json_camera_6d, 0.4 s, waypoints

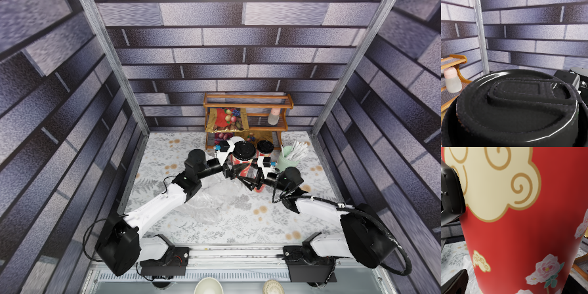R 96 93 740, -93 -33 16, 35 -70 62, 86. L 80 37 685, 93 -30 23, 38 72 -59, 79. Camera 899, 0 -64 -77
{"right": {"position": [0.096, 0.093, 0.740], "rotation": [0.093, -0.629, -0.772, 0.352, -0.705, 0.616], "gripper": 0.086}, "left": {"position": [0.080, 0.037, 0.685], "rotation": [-0.015, -0.629, -0.777, 0.377, 0.716, -0.587], "gripper": 0.079}}

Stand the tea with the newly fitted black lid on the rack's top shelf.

{"right": {"position": [0.094, 0.083, 0.736], "rotation": [0.101, -0.618, -0.780, 0.365, -0.706, 0.607], "gripper": 0.086}, "left": {"position": [0.080, 0.037, 0.685], "rotation": [-0.015, -0.629, -0.777, 0.377, 0.716, -0.587], "gripper": 0.076}}
